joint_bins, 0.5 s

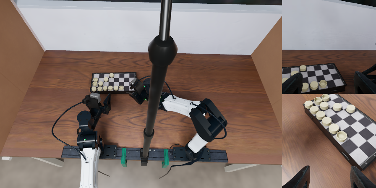R joints 43 93 50 9 -11 -6, 311 77 164, 47 69 -54, 82 -57 -1, 42. L joints 9 7 8 -2 23 -9, 234 217 256, 97 -25 1, -25 -96 14, 58. Camera -196 21 996, 51 1 -86, 3 -100 1

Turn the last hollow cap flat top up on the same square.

done
